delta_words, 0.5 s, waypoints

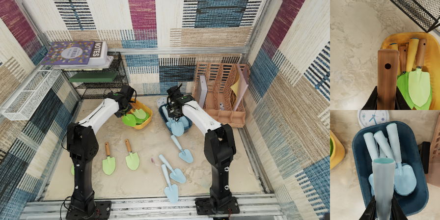R 49 732 578, -9 88 46, 99 1 17, 21. L -273 745 607, -30 84 45, 75 -8 66, 22. Camera 882, -1 77 64, 100 1 0

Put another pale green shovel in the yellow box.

R left 36 down 79 away 81 tipnear 2 ccw 10 tipright 1 close 21 L right 3 down 91 away 69 tipnear 4 ccw 6 tipright 4 close 22
